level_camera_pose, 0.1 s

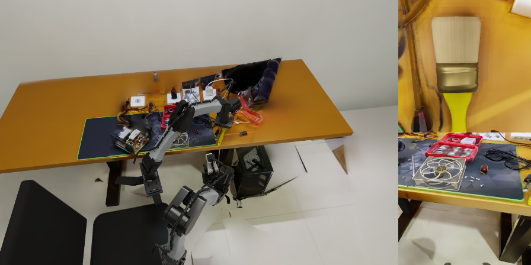R 34 1024 667, -32 32 89, 94 2 33, 24. L 147 1098 985, 11 96 25, 94 -2 -34, 40. Camera 1152, 0 76 65, 100 0 0
R509756417468532589594502533024 L537775496511596525594498466040

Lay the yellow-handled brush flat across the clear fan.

L537781497510596525594499466039
